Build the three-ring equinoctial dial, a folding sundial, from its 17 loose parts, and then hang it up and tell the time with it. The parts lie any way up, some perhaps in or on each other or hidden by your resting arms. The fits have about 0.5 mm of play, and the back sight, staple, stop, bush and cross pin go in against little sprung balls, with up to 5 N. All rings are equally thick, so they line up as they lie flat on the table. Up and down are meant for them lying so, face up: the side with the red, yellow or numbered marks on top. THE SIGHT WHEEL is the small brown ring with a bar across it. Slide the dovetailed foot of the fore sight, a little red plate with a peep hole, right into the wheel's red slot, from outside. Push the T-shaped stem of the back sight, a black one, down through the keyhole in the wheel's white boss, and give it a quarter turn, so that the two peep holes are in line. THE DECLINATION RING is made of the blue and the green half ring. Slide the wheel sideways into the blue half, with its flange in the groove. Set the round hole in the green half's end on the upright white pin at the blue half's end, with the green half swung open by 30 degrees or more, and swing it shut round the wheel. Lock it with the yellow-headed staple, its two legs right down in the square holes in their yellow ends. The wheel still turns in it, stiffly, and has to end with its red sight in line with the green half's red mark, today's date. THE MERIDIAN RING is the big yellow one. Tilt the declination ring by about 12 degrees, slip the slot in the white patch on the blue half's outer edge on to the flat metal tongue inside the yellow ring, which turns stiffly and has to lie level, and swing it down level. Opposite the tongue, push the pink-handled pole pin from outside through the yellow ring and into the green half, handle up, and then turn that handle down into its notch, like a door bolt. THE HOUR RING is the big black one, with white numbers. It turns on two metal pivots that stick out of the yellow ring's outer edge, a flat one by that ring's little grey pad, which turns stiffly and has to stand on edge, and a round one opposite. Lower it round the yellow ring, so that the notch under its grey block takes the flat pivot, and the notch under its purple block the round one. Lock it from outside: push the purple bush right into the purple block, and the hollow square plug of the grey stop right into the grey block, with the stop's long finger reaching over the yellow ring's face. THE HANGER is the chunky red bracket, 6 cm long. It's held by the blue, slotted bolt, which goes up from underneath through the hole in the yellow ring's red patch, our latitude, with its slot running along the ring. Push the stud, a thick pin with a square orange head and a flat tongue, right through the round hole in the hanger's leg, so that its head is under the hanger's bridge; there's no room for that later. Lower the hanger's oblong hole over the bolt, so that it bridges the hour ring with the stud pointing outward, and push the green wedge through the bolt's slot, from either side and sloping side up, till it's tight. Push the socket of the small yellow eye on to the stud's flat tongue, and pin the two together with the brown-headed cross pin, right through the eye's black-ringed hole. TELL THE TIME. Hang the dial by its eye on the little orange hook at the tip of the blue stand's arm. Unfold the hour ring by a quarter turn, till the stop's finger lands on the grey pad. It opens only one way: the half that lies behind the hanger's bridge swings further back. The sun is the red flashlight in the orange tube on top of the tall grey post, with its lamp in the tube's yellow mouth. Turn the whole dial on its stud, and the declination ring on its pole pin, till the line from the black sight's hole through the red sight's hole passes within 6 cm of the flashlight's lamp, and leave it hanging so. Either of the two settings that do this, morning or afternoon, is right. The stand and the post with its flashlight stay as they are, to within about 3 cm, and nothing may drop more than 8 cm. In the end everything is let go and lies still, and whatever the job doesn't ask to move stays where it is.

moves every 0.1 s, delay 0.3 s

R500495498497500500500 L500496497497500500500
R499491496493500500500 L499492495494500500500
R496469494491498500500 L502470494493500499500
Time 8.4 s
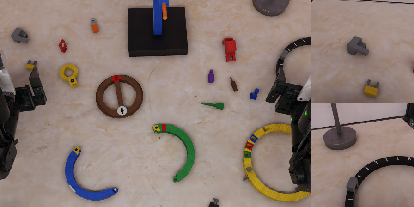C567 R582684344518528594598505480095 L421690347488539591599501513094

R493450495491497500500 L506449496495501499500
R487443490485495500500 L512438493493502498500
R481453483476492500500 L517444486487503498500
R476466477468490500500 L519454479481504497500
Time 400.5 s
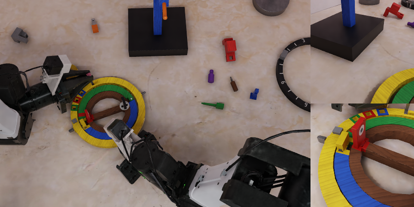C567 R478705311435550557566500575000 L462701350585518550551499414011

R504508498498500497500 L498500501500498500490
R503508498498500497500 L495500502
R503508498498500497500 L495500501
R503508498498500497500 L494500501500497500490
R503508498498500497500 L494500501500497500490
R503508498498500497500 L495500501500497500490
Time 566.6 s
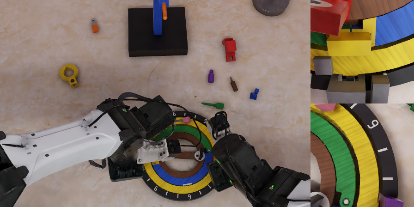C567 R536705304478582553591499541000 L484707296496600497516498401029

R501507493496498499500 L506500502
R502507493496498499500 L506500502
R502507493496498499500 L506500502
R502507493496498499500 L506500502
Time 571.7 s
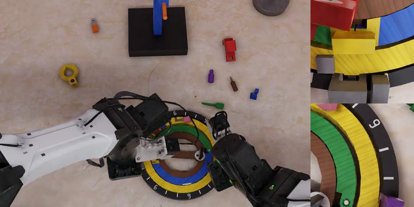C567 R536705304478582553591499540000 L484707297499600498517498401029

R502507493496498498500 L496499500
R502507493496498498500 L496499500
R502507493496498498500 L496499499
R502506493496498499500 L496499499
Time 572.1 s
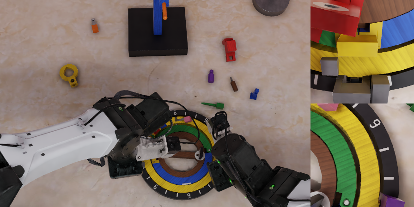C567 R536705304478582553591499540000 L485706298499600499516499401029

R502506493497498499500 L496499498
R502507493496498498500 L496499498
R502507493496498499500 L496500498
R502507493496499499500 L496500498
R502507493496499499500 L496500498
R502507493496498498500 L497500498
R503507493496498498500 L497500498
R503507493496498498500 L498500498
R503507493496499499500 L498500498
R502507493496499499500 L498500498
R502507493496498499500 L498500498
R502507493496498498500 L498500498
R502507493496498498500 L498500499
R502507493496498498500
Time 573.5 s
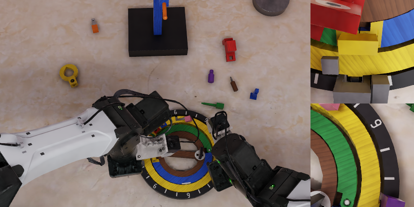C567 R536705304478582553591499540000 L484706299499600499516500401029

R503506493496499498500 L499502499
R503506493496499498500 L499502499
R503507493496498498500 L499503499
R503507493496498498500 L498504500
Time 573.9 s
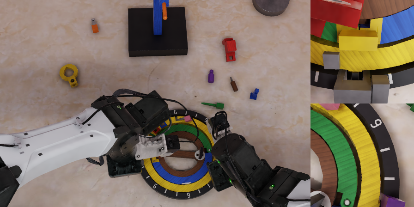C567 R536705304478582553591499540000 L484706299499600500516500401029

R503507493496498498500 L498504500
R502507493496499499500 L498505499
R503507493496499499500 L499505499
R503507493496498498500 L499506499
R503507493496498498500 L500506498
R502506493496498498500 L501507497
R502507493496498498500 L501507498
R502507493496499499500 L502507498
R503507493496499499500 L502507498
R503507493496498498500 L503507498
R503507493496498498500 L503507498
R502507493496498498500 L504507498
R502507493496499499500 L505507498
R503506493496499499500 L505507498
R503507493496498498500 L504507499
R503507493497498498500 L504507499
R502506493496498498500 L504507499
R503507493496499499500 L504506499
R503507493496499498500 L504503499
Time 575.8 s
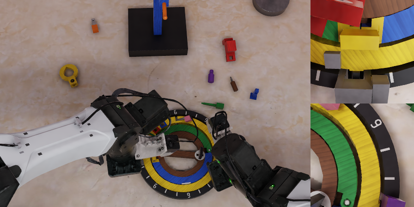C567 R536705304478582553591499540000 L484706299499600499515500401029

R503507493496499498500 L503501500
R503507493496498498500
R503507493496498498500
R503507493496498498500
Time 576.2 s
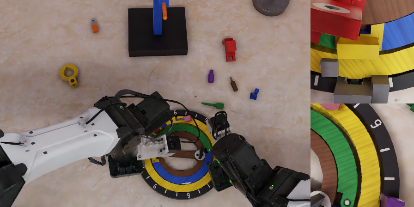C567 R536705304478582553591499540000 L485707299498600499516499401029

R503507493496498498500
R503507493496499499500
R502507493496499499500
R502507493496498498500
R502506493497498498500 L502501500499501501490
R503507493496498498500 L505501500499502500490
R503507493496499498500 L508500500499503500490
R503507493496499498500 L510500500500504499490
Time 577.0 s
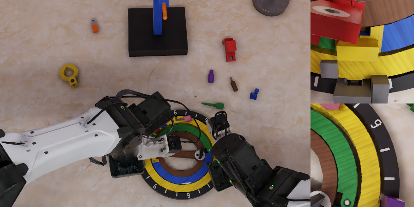C567 R536705304478582553591499540000 L485707299498600499516499401029

R503507493496498498500 L512500501500503497490
R503506493497498498500 L512500501501503496490
R503507493496498498500 L514499502501503495490
R503507493496499499500 L516499503501503494490
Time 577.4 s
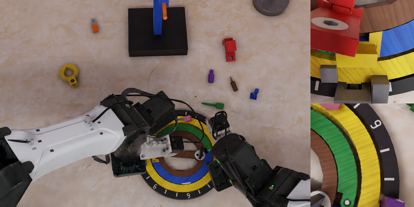C567 R536705304478582553591499540000 L486707299496600498515499401029

R503507493496499499500 L518498503502503493490
R502507493496498498500 L517498503502503492490
R502507493496498498500 L517497504502502492490
R503506493496498498500 L519497504502502491490
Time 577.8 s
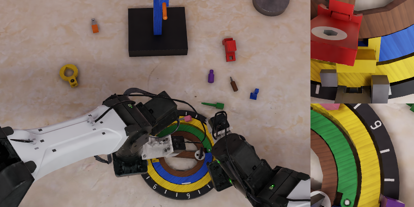C567 R536705304478582553591499540000 L487707299496600498515499401029

R503506493497499498500 L519497504502502491490
R503507493496499498500 L518497504502502491490
R503507493496498498500 L515497504501502493490
R503506493497498498500 L512498504501502494490
R503507493496498498500 L510498504501501494490
R503507493496499498500 L508499502501501495490
R503507493496499499500 L505499501500501497490
R503507493496499498500 L505499501500501497490
R503507493496498498500 L503500500
R503507493496498498500 L500500499499501498490
R503506493496498498500
R502506493496499499500
R502507493496499499500
R503507493496498498500
R503507493496498498500
R503507493496498498500
R502507493496499499500
R502507493496499499500
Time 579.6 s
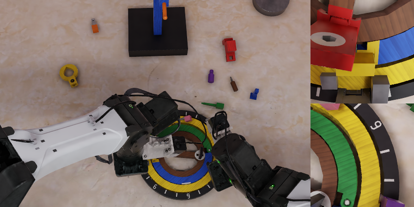C567 R536705304478582553591499540000 L487707299496600498513499401029

R503507493496498498500
R503506493496498498500
R503507493496498498500
R502507493496498499500
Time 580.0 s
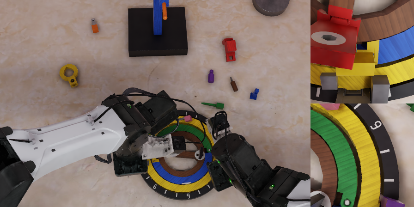C567 R536705304478582553591499540000 L487707299498600498513498401029

R502507493496499499500
R502507492496498499500
R501507491496498499500
R501507491496498499500
R501508491495498499500
R501508491495497499500
R500508490495497499500
R500508490495497500500
R499508489494497500500
R499509489494496500500
R498509488494496500500
R498509488494496500500
R499509488494496500500
R500508490495497499500
R502507492496498499500
R503507493496499499500
R504506494497499498500
R504506494497499498500
R504506494497499498500
R504506494497499498500
R504506494497499498500
R504507494497499498500
R504507494497499498500
R504506494497499498500
R504506494497499498500
R504506494497499498500
R504506494497499498500
R504507494497499498500
R504507494497499498500
R504506494497499498500
R504506494497499498500 L500500500500500501516
R504507494497499498500 L500500500500500501516
R504506494497499498500 L499500501501500501511
R504507494497499498500 L498500506503499501500
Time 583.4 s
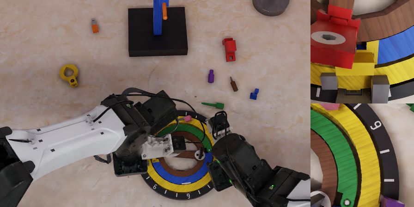C567 R536705304478582553591499540000 L487707299498600498513498401031

R504507494497499498500 L498500506503499501500
R504507494497499498500 L498500506503499501500
R504506494497499498500 L498495504502499502500
R504506494497499498500 L497489502
R504506494497499498500 L496481502501500503500
R504507494497499498500 L496473502
R504507494497499498500 L497461503
R504506494497499498500 L495453502
